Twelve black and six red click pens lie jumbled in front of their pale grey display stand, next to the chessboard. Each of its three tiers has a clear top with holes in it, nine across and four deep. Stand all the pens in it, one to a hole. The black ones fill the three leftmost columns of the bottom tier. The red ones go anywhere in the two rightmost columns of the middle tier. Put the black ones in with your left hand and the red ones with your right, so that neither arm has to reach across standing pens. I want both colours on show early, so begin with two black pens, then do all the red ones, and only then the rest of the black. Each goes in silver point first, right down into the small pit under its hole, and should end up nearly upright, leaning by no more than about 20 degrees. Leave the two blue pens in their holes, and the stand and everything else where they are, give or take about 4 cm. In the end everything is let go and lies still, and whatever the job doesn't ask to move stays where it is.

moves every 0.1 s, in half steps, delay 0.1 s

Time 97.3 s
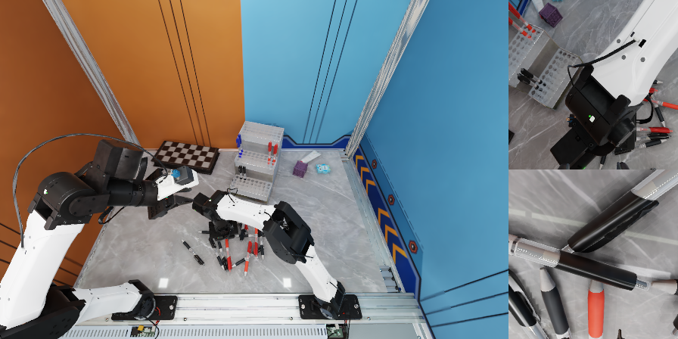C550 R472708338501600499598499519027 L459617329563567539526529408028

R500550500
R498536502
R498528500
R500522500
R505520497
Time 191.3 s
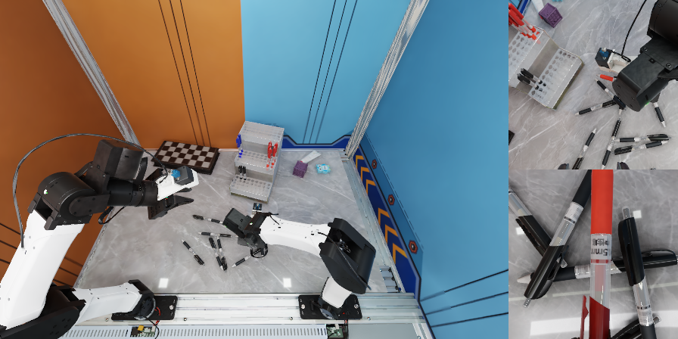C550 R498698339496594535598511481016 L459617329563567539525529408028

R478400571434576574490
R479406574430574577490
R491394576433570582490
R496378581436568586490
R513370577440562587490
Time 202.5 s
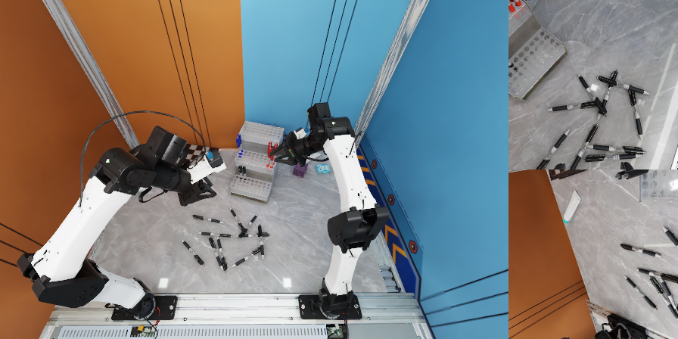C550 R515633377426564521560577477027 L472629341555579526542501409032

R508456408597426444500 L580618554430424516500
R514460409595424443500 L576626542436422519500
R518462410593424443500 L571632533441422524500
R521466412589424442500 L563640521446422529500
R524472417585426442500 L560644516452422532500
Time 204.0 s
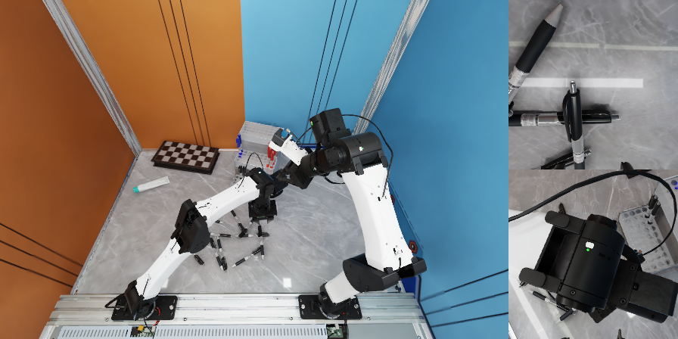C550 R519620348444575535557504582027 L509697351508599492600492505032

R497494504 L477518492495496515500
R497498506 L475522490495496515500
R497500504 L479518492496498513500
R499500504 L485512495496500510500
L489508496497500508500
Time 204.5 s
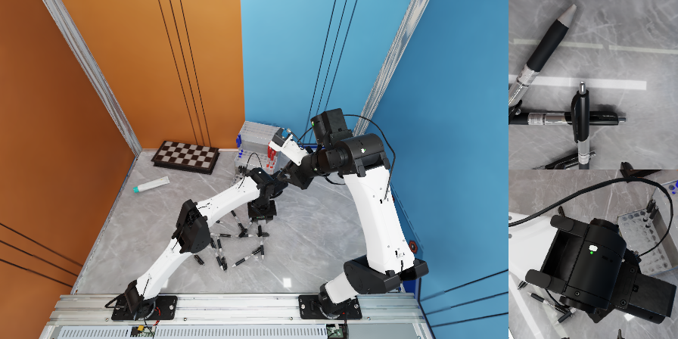C550 R519620348444574536556502583027 L507698351504600491600497507032

L496502499
L502494500
L504492501
L502494500
L502496500
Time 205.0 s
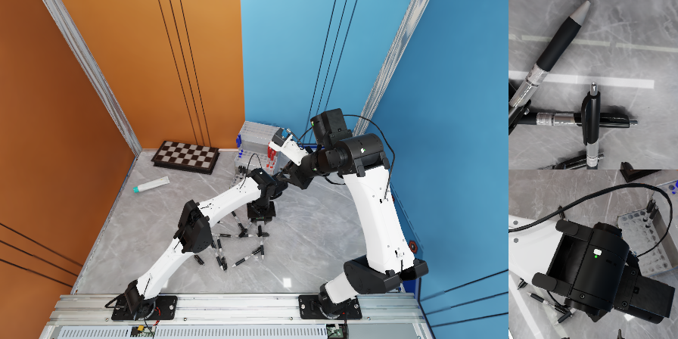C550 R519620349444574536556502583027 L506700350501599490600500507032

hold
hold
L502496500
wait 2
L500504500
L500512502
L500530502
L501538504
L505542505503500494500
L511536508506500491500
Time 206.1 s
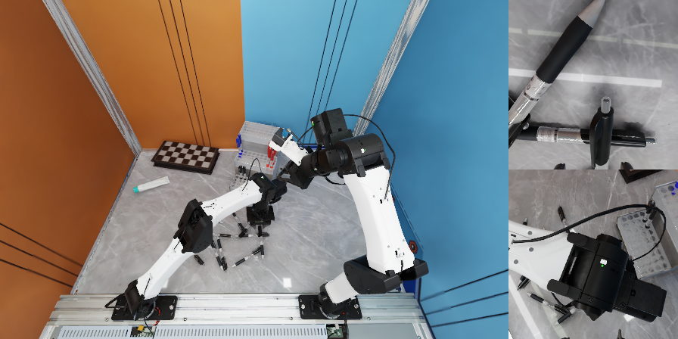C550 R519620349444574536556502583027 L504707349497599487600504507032

L516524511508502489500
L518512513508502487500
L518500513508502487500
L514496511508502489500
L513494506506502491500
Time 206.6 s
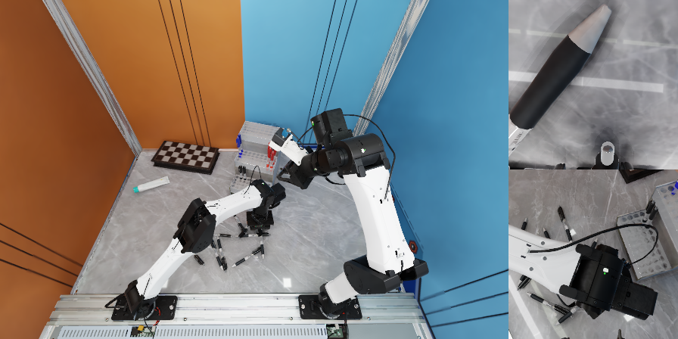C550 R519619349444574536556502583027 L504715349498599488600503507032

L509492506505502493500
L507488505503502492500
L506486503503502494500
L504486501503502494500
L504484501
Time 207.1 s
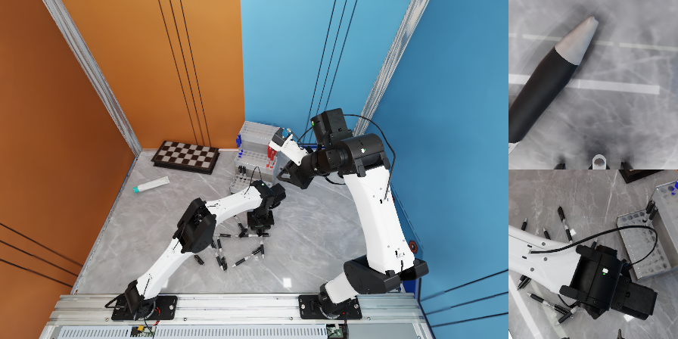C550 R519619349444574536556502583027 L505716350499599489600502507032

L504486503
L506488503
L504494501
hold
hold
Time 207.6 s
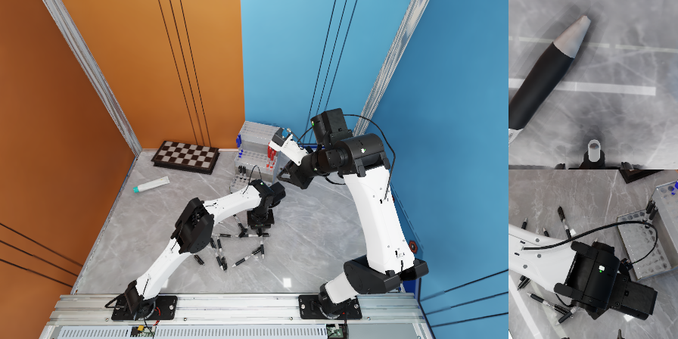C550 R519619349444574536556502583027 L506714350501600490600499506032

hold
L500502498500500500474
L500502498500500502474
L500502500500498502487
L498502500500498502494
L498502502500498500494
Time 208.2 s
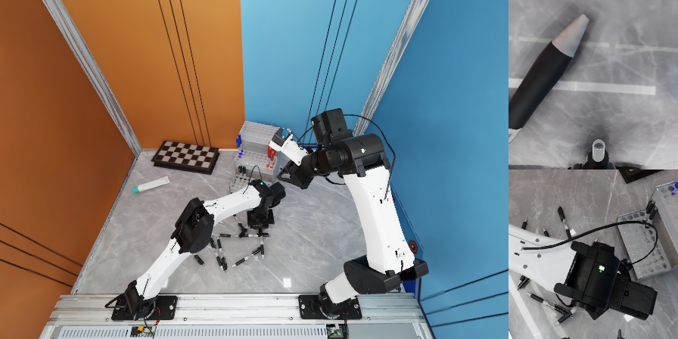C550 R519619349444574536556502583027 L506714350501600490600499506014

L500502500500500500494
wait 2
L498494500
L496486499500500502490
L505456509501502492490
L513426517505504483490
L527384543517512458490
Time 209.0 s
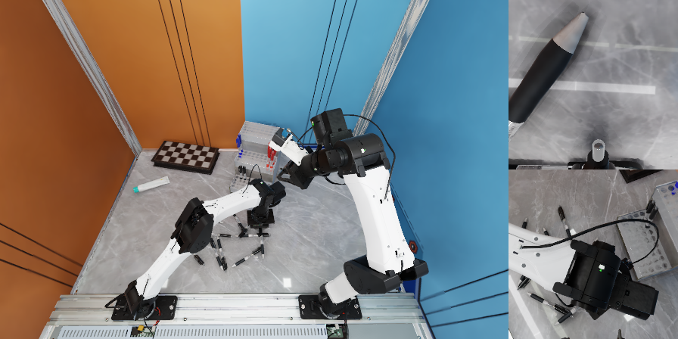C550 R519620348444574536556502583027 L506712350502600490600498506014

L533350569527516436490
L527320592545524416490
L523310603558530409490
L525318614579540408490
L537322626595546409490
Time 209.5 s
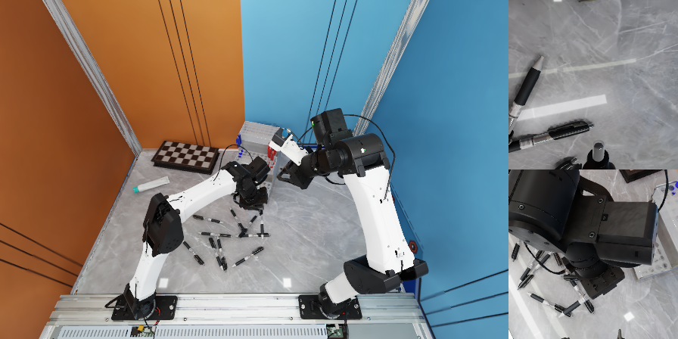C550 R519620349444574536556502583027 L506683362539592508592461493014

L533338640614550418490
L525344650631550425490
L496342639645544436490
L475328620658540444490
L449314583664534455490
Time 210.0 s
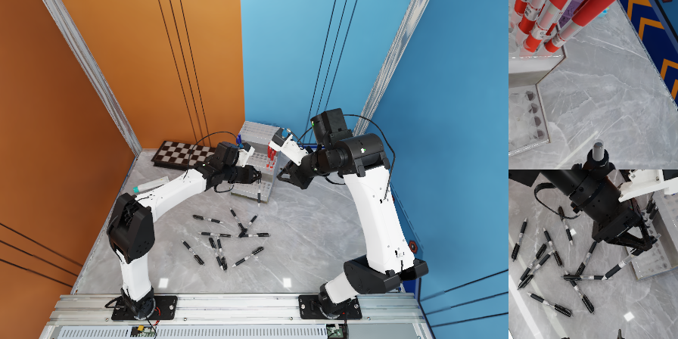C550 R519620349444574536556502583027 L504664386576553537564446445014

L432298551671530463490
L416326514653524472490
L405360488636520479490
L394434492593510488490
L386496505560500494490
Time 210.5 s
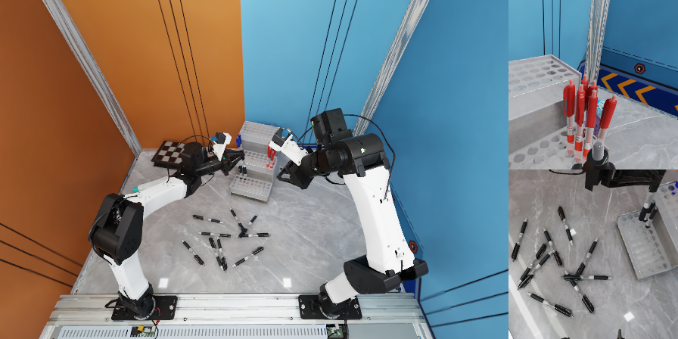C550 R519620349444574536556502583027 L487646396587505549549492413013

L406536526533492500490
L430558541516488501490
L484558546512496500490
L518564546506502501490
L530544538508504501490
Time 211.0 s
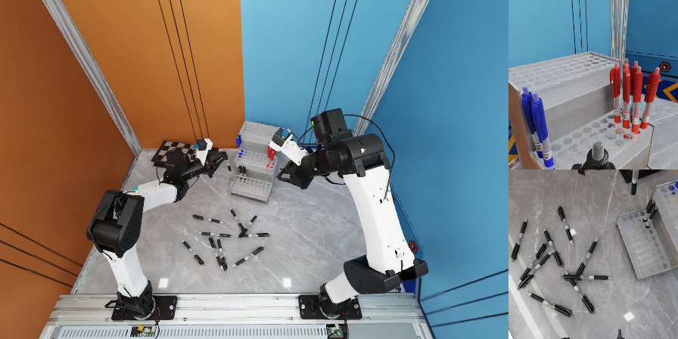C550 R519620349444574536556502583027 L472655402584500554554501416014

L529512529513506498490
L522488514516504499490
L515486509514504498490
L507492505513502498490
L505494507513502498490
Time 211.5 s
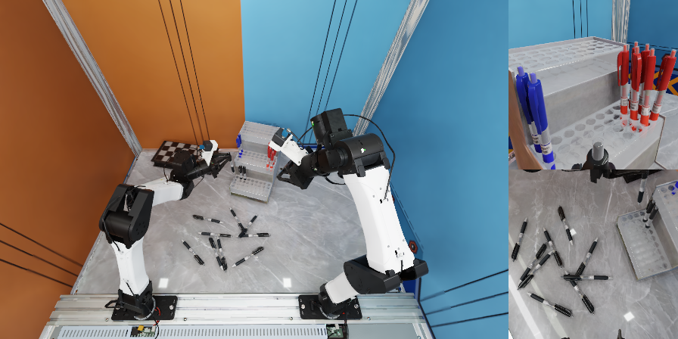C550 R519620349444574536556502583027 L475660406585501553553501415014

L505496505513502498490
L505496505513502498490
L505496505511502498490
L504494503508502499490
L502492500506502499490
